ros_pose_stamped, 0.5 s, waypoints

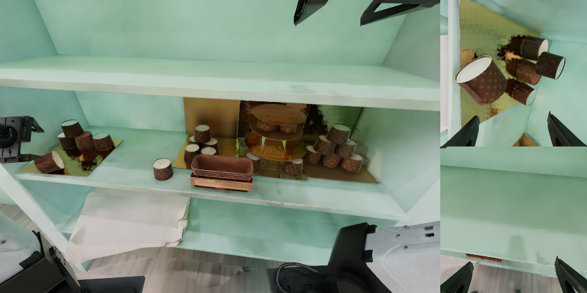R 194 -176 418, 83 -2 -55, -2 -100 2, 92. L 362 487 112, 72 5 -69, 69 8 72, 71. Camera -94 -4 402, 82 -6 -56, -6 -100 2
right_pose: {position: {x: 0.1944, y: -0.1758, z: 0.4177}, orientation: {x: 0.881, y: -0.004, z: 0.473, w: 0.011}}
right_gripper: {position: 0.0918}
left_pose: {position: {x: 0.3615, y: 0.4869, z: 0.1120}, orientation: {x: 0.616, y: 0.682, z: 0.284, w: 0.273}}
left_gripper: {position: 0.0712}

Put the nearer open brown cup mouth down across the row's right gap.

right_pose: {position: {x: 0.1945, y: -0.1759, z: 0.4180}, orientation: {x: 0.881, y: -0.005, z: 0.473, w: 0.010}}
left_pose: {position: {x: 0.3430, y: 0.5123, z: 0.0791}, orientation: {x: 0.483, y: 0.823, z: 0.152, w: 0.256}}
